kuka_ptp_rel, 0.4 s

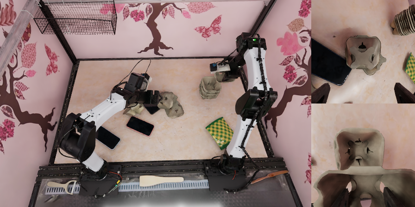R joints -8 124 133 -91 -11 -101, 432 -337 200, 15 17 -97, 99 4 16, 48. L joints -30 94 67 -24 19 -23, 342 38 142, 34 -58 -74, -34 -81 48, 92. Camera -126 47 917, 49 -2 -87, -4 -100 0

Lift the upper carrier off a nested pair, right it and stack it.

R: PTP_REL {A1 -0.22, A2 -0.01, A3 -0.18, A4 0.10, A5 0.07, A6 -0.30}
R: GRIP(64.0)
